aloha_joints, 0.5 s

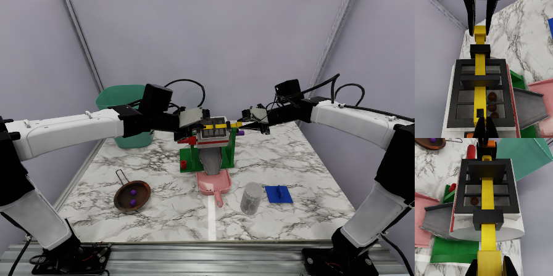R joints 23 96 82 -28 -43 -74, 373 -127 249, 26 83 -49, 80 10 60, 20. L joints -43 94 79 -14 16 49, 334 27 263, 44 -77 -46, -80 -11 -58, 0. Camera -176 7 636, 77 -1 -64, 0 -100 1
[-0.743, 1.636, 1.371, -0.238, 0.286, 0.848, 0.00, 0.394, 1.672, 1.433, -0.496, -0.743, -1.294, 0.21]

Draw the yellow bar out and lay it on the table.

[-0.757, 1.527, 1.420, -0.440, 0.242, 0.723, 0.16, 0.147, 1.669, 1.462, -0.722, -0.910, -1.561, 0.00]
